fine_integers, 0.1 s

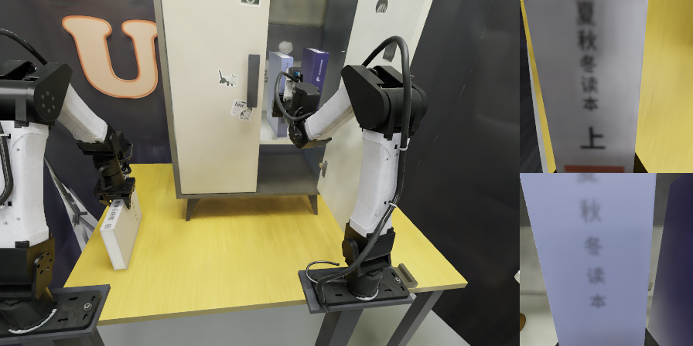R 511 -222 464, 99 5 16, 5 -100 0, 36. L 378 283 140, 14 0 -99, 5 -100 0, 36. Camera -320 -17 683, 84 -15 -52, -14 -99 7
51097,-22179,46355,-20172,-505,-23590,3616,37838,28326,13967,31325,828,2226,3575

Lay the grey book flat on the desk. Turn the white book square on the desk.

50941,-22219,46718,-20409,-580,-23463,0,36827,28247,14142,31390,956,1863,0
